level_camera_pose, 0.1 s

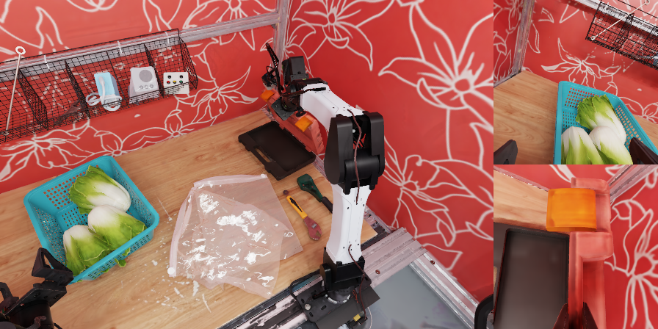R 132 546 750, -5 72 70, 74 -44 51, 11. L -431 528 191, -59 3 80, 74 -36 56, 94. Camera 742, 1 75 67, 100 -1 0
R533637438495572570574456551011 L392632298441503580574464556094

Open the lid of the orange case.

R536633440485574565579469553005
